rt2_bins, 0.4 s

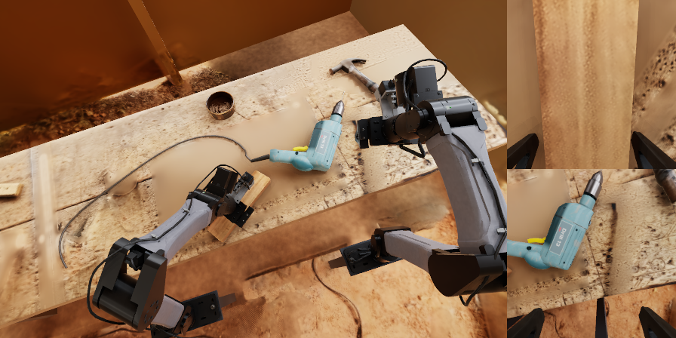R 266 -345 243, 40 -3 -92, -22 -97 -7, 89. L 266 65 23, 16 -24 -96, -82 -57 1, 92. Camera 14 -2 855, 40 -2 -92, -29 -95 -10

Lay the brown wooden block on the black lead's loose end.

0 128 128 128 128 128 128 6 128 127 129 127 129 128 112
